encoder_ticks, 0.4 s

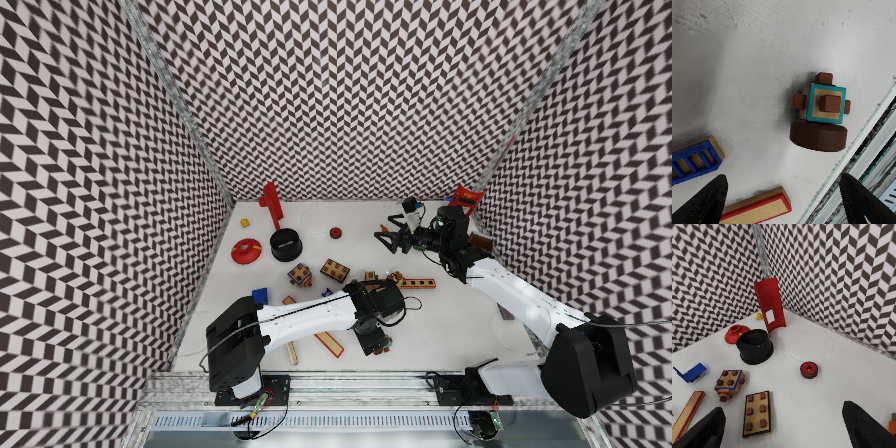R joints 17 83 58 6 -36 -4, 383 -76 255, 55 79 -27, 80 -59 -12, 84. L joints -67 100 74 -55 3 -3, 133 -17 80, 0 -16 -99, -89 -44 7, 80. Camera -44 66 797, 63 1 -78, 0 -100 -1
2246,2993,2707,2119,1637,1999,84,1284,3184,2885,1422,2077,2009,80

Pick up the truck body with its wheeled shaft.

2247,2974,2707,2122,1633,1995,85,1221,3152,2839,1496,2058,2027,79
